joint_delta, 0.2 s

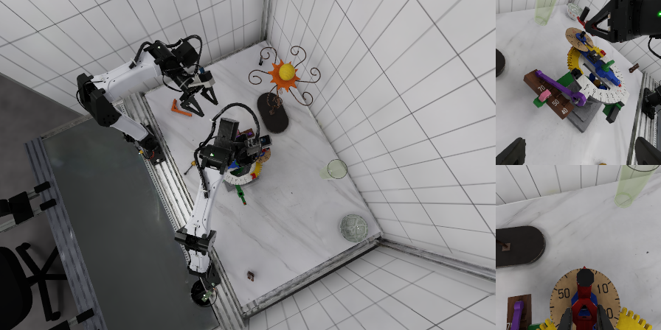R joints 48 125 132 -69 37 52, 413 0 230, 69 -14 -71, -22 -97 -3, 20. L joints 16 89 77 -72 65 51, 318 233 245, 28 -86 -42, -74 -48 47, 90. Camera 297 -149 976, 8 16 -98, 89 -45 0

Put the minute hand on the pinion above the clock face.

R500509502497507503480 L500500500500500500499
